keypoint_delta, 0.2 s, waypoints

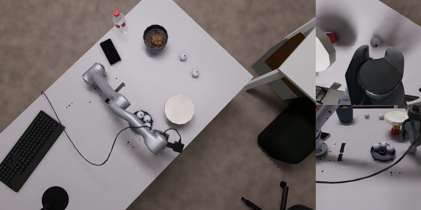R 13 1247 -92, 8 100 3, -34 6 -94, 59. Camera 1324, 0 100 7, 100 0 0

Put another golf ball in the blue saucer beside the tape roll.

R508500495492501505505499492
